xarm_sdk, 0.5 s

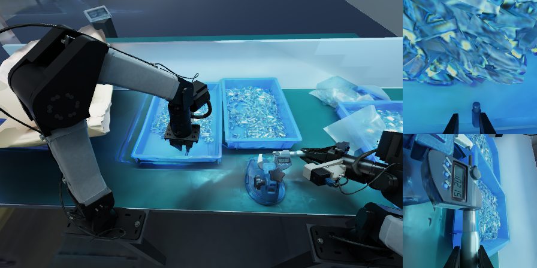R 208 -218 88, 59 71 -39, 49 6 87, 18. L 250 137 23, -1 1 -100, -4 -100 -1, 23. Camera -121 28 542, 64 9 -76, 9 -99 -4
right.set_servo_cartesian([208.0, -217.8, 88.2, 113.9, -18.2, 132.4])
right.set_gripper_position(168)
left.set_servo_cartesian([249.8, 137.4, 23.5, -179.4, 0.4, -2.5])
left.set_gripper_position(215)

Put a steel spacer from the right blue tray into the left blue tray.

right.set_servo_cartesian([213.7, -219.3, 91.7, 124.7, -24.2, 128.4])
right.set_gripper_position(134)
left.set_servo_cartesian([251.2, 138.2, 79.6, -181.0, -2.3, -2.5])
left.set_gripper_position(221)
